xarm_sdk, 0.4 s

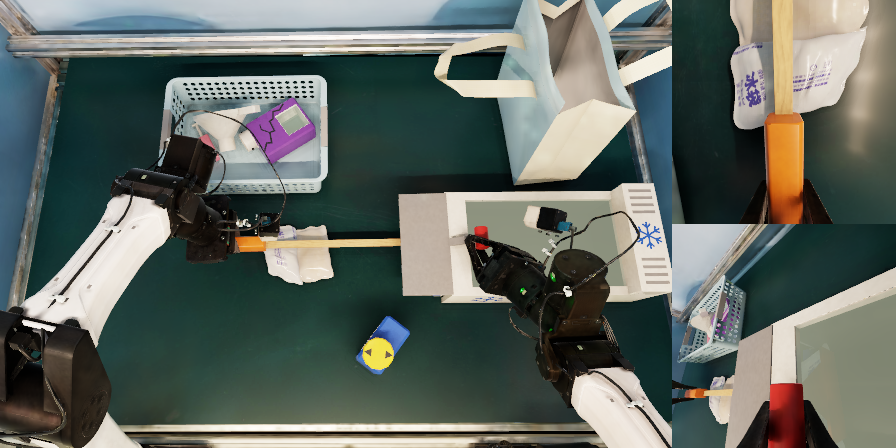R 342 -220 106, 74 45 -50, 0 -75 -67, 20. L 362 184 54, -1 -26 -97, -100 -1 1, 22. Camera 150 -1 853, 29 1 -96, 0 -100 -1
right.set_servo_cartesian([342.2, -219.7, 105.7, -127.0, -33.6, -36.4])
right.set_gripper_position(183)
left.set_servo_cartesian([361.6, 183.9, 54.3, 179.4, -14.8, -89.2])
left.set_gripper_position(202)

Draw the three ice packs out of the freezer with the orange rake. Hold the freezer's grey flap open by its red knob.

right.set_servo_cartesian([347.4, -228.5, 111.4, -124.8, -33.4, -40.0])
right.set_gripper_position(0)
left.set_servo_cartesian([352.8, 256.9, 65.6, 179.7, -13.0, -91.1])
left.set_gripper_position(0)
